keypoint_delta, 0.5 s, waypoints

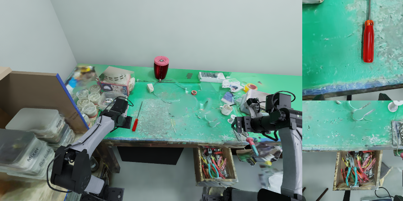R 449 554 353, 0 89 46, 100 2 -4, 92. L -141 715 469, 7 88 47, 99 0 -14, 57. Camera 868, 2 74 67, 100 -3 0

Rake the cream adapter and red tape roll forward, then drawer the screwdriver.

L542568529499495507508496506
